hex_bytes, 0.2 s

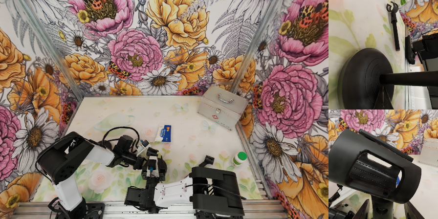R -39 664 262, 6 8 99, 100 -2 -6, 52. L -69 764 263, 90 40 -19, 24 -80 -55, 0. Camera 797, 0 76 65, 100 0 0

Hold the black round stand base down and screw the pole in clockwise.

8088058027FA80E7F7740800800800800800800FFF
